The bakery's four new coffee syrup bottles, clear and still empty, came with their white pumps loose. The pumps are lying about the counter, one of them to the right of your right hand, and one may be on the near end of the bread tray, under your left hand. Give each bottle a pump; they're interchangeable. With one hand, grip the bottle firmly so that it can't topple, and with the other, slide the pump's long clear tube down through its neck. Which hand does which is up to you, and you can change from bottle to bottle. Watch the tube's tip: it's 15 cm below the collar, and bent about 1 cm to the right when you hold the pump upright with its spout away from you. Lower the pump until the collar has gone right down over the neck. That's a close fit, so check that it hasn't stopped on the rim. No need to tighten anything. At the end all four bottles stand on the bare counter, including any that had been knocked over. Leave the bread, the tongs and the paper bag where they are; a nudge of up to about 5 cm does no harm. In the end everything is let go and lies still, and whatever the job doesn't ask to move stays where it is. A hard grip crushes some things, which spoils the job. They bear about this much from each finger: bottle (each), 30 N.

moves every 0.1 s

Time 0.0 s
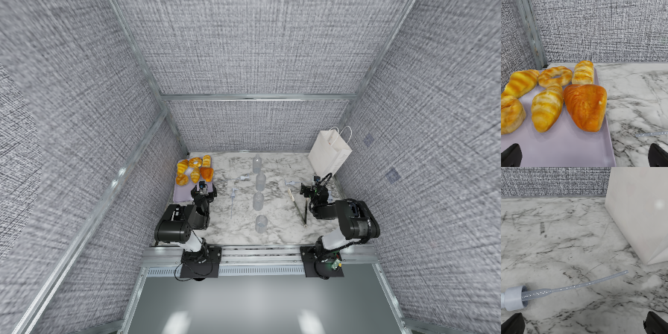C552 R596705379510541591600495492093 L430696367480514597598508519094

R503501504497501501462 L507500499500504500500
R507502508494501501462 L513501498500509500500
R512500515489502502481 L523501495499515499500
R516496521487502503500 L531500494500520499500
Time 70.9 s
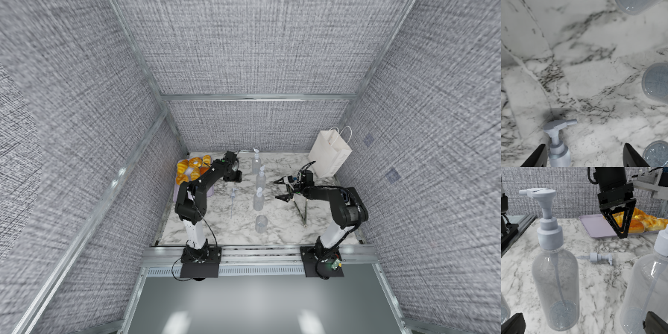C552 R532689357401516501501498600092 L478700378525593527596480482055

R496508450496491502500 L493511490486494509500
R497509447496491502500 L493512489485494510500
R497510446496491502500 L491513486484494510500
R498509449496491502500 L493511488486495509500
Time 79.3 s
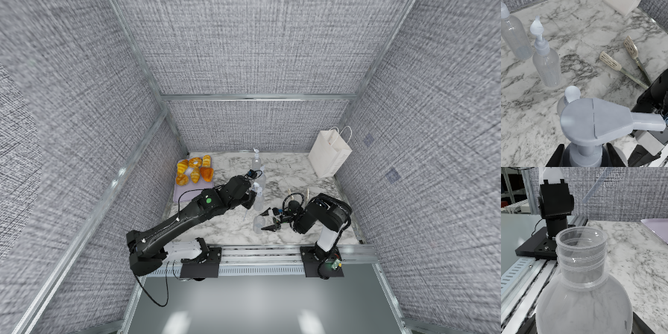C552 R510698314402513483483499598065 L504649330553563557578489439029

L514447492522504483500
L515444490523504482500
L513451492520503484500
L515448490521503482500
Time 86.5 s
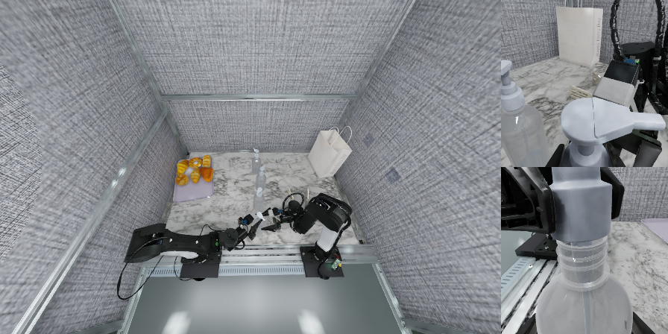C552 R510698314402513483483499598065 L512679313575508566566498425029

L501509501
L502507501
L501508502
L501508502
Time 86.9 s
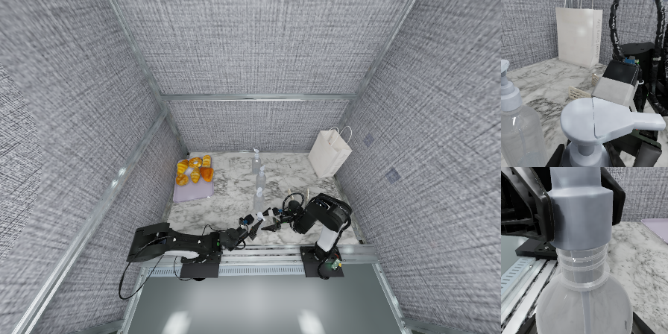C552 R510698314402513483483499598065 L513680313575507566566497425029

L502507502
L502504502
L502502502
L503500502
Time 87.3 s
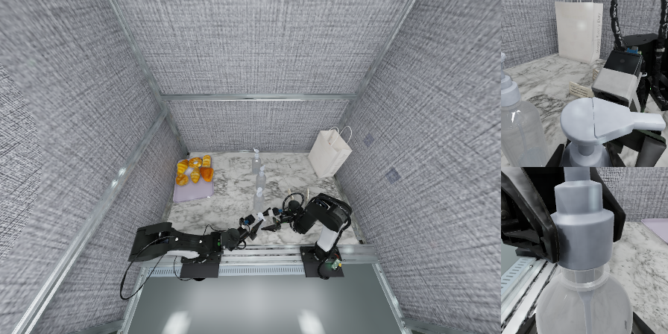C552 R510698314402513483483499598065 L513682313575509566566499425029

L504499502
L504497502
L505495502
L505495502
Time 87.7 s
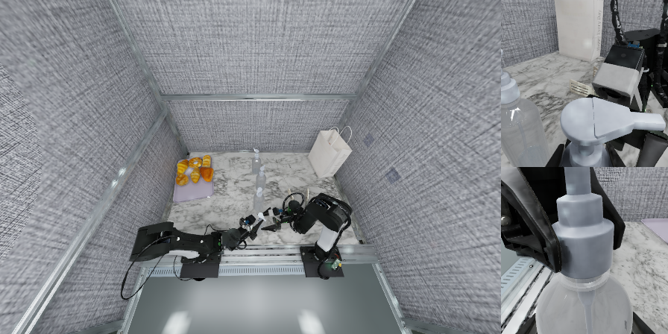C552 R510698314402513483483500598065 L513683314575510566566499425029

L506496502
L505500502498500499490
L504503501498500500490
L503505501497500501490
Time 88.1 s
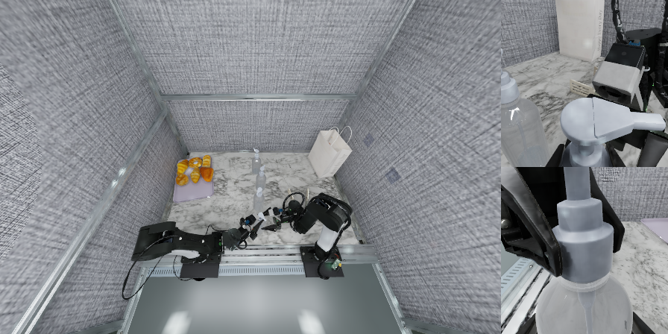C552 R510698314402512483483500599065 L514683314574510566567499425029

L503506501497500502490
L502508500497501504490
L501509499496501506490
L499507498495501508490
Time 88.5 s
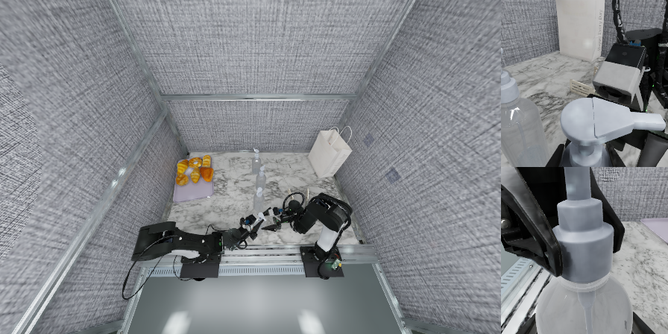C552 R510698314402512483483500599065 L513683314574511566567499425029

L496505497495501509490
L497505498496500508490
L498505499497500506490
L500505500498499504490
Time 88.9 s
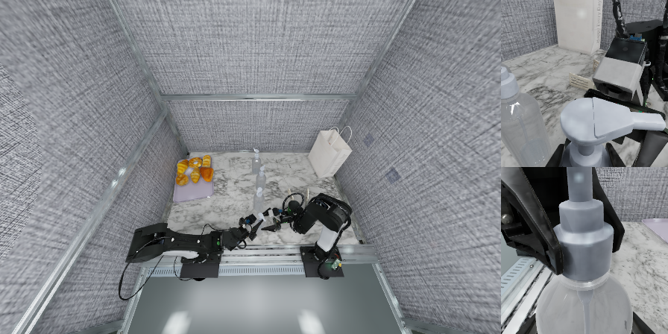C552 R510698314402513483482499598065 L513683313574516565566500425029

L500503501498499503490
L500503501498499503490
L500503501498499503490
L499503500498499503490
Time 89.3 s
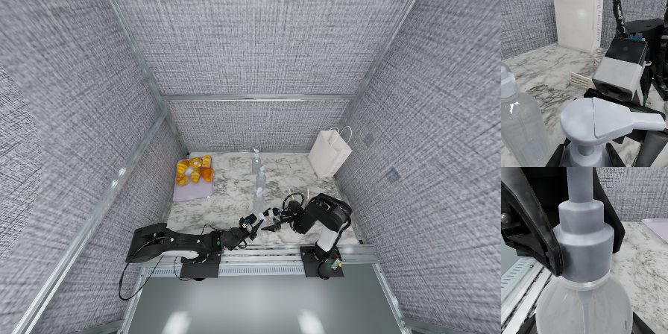C552 R510698314402513483482499598065 L513684313574517565566500425029

L499503500
L499503501
L499503501
L499503501
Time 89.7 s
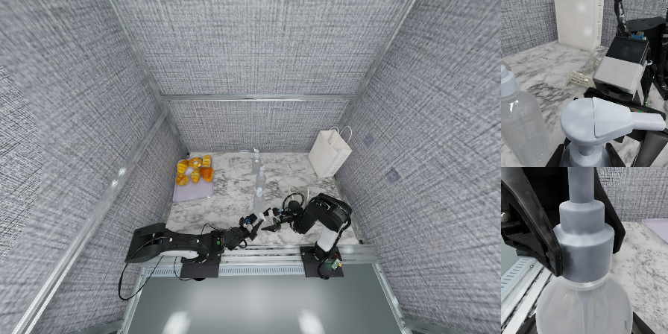C552 R510698314402513483482499598065 L513684313574518565566500425029

L499503501
L499503501
L499502501500500501528
L499501500500500501528
L500497500501500500518
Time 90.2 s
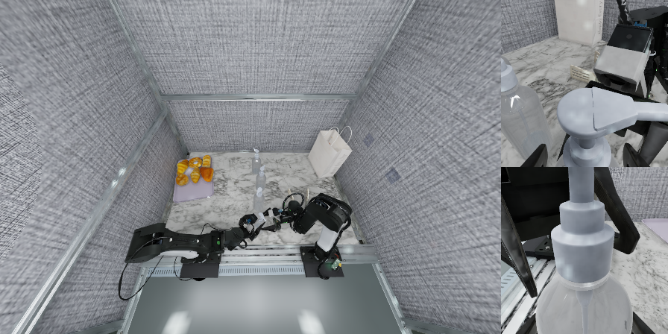C552 R510698314402513483482499598065 L512686313573522565566502425056

L501490500
L497483497501500496500
L493477493501500495500
L485471484501500494500
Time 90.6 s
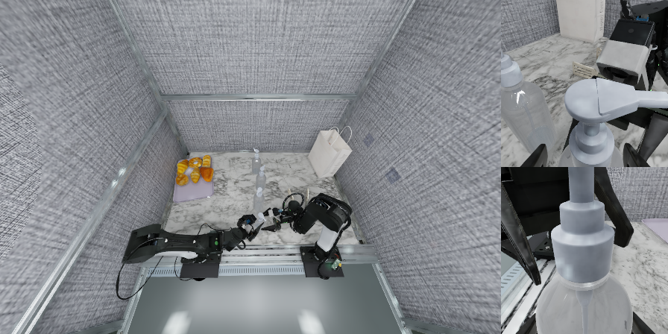C552 R510698314402513483482499598065 L510684312573522565566503425056

L478470478501500495500
L481478483500499497500
R499498500500500500529 L479480486
R499496500500500500529 L478481487
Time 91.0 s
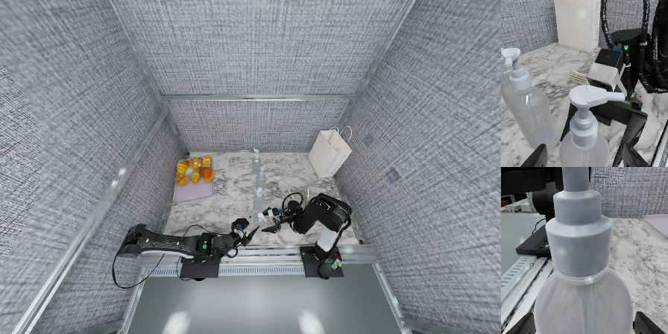C552 R510700314403515483483503599084 L504677305575519564565501424056

R506489501502500501516 L483486489
R511479503505499504500 L488489498500497498500
R523473505508499505500 L494494503500497498500
R528474504508497505500 L499496502
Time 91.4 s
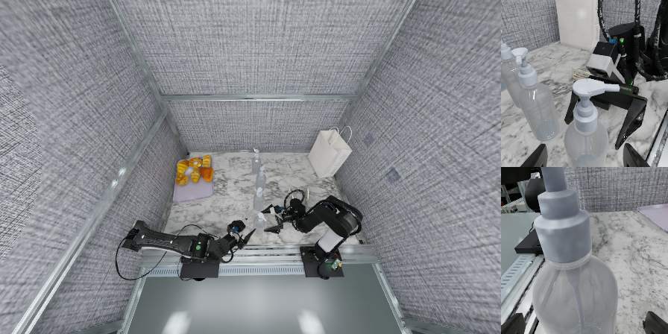C552 R515698317402517486487506599092 L501675303574520565566502424056

R528478500507495505500 L500494501
R524483495506493504500 L501493501500499496500
R521488492506493503500 L501492500500499496500
R518488492506493504500 L501493500500500496500
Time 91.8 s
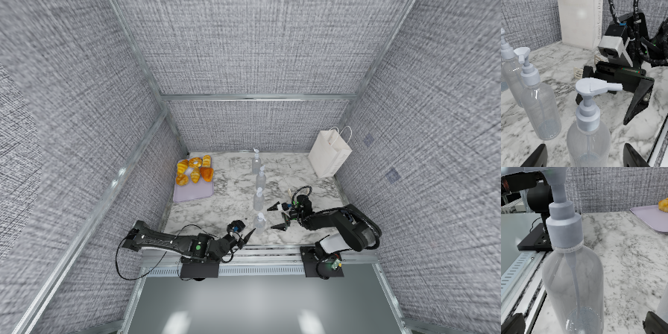C552 R523695319402518487488506599092 L500675303573520565566502425056

R514488493507493504500 L502493500499500497500
R511488494507493504500 L502494499
R509486496508494505500 L502496499
R507483499509494506500 L501497499
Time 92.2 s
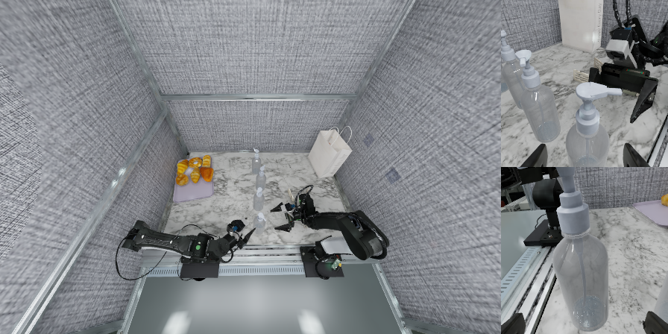C552 R527696318403519486487509599092 L500674303573519566567501425056

R507484500509494506500 L501498500
R507482501510495506500
R504482500510495506500
R501483498510495506500
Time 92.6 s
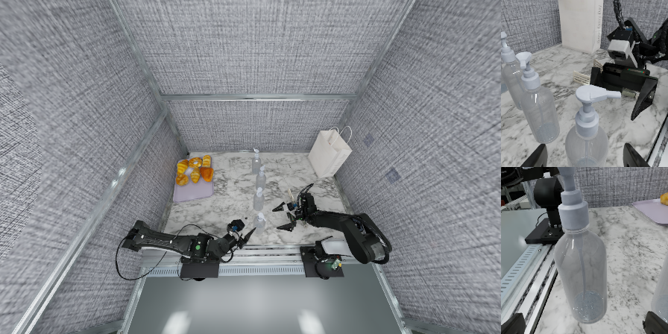C552 R530696318403520486487509599092 L500673303573518565567500425056

R499484499509495506500 L501501498
R498483501510495507500 L501501499
R498482502510495507500
R498481502511495507500
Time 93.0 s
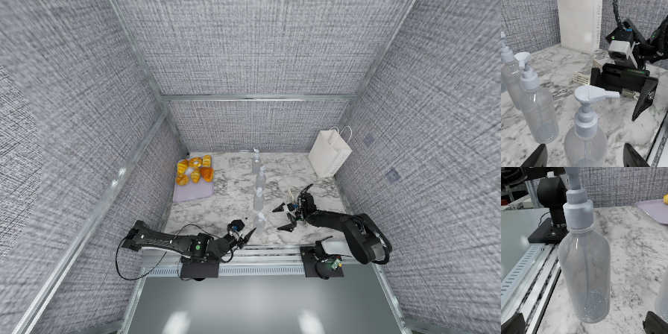C552 R529695317403519484485507599092 L501673303574518565566500425056

R498484502509496506500
R499489501506498504500
R500495500503499502500
R500497501
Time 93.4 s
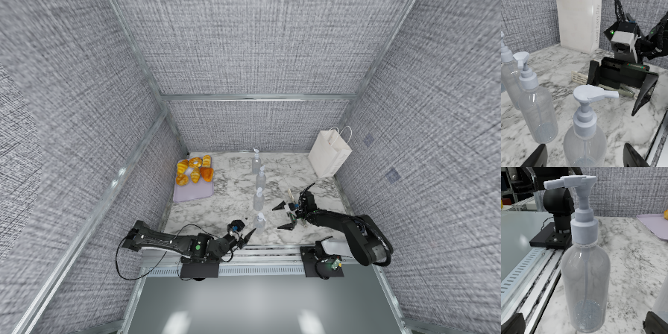C552 R529692317403515482482500598092 L501673303574518565566500425056

hold
hold
hold
hold
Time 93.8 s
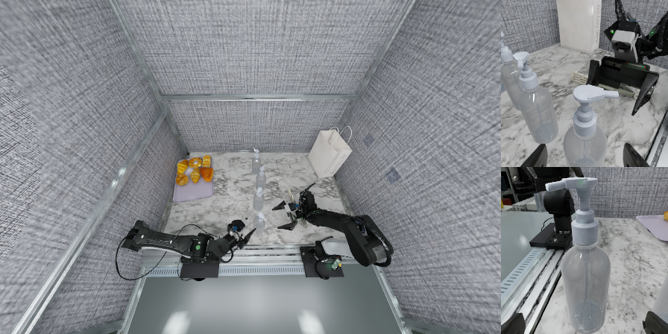C552 R529692317403515482482500598092 L501673303574518565566500425056

hold
hold
hold
hold
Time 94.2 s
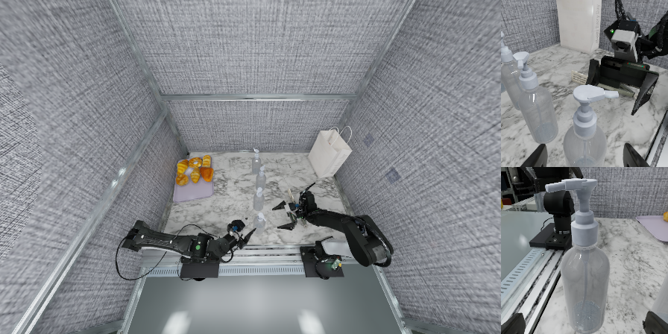C552 R529691318403515482482500598092 L501673303574518565566500425056

hold
hold
hold
hold
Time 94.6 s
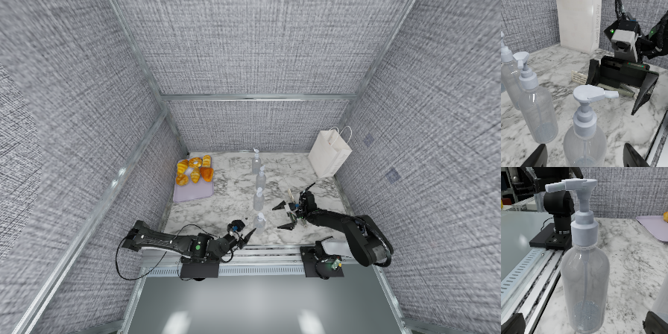C552 R529691318403515482482500598092 L501673303574518565566500425056

done
